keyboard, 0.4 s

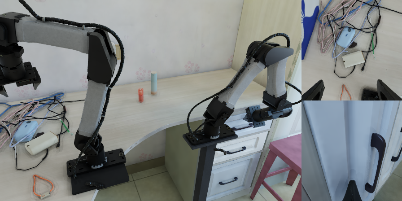R 482 667 957, -26 67 70, 21 75 -63, 0. L -424 342 657, -26 87 41, 83 -1 55, 81. Camera 605, 0 50 86, 100 0 0

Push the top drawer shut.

R> f1 s1
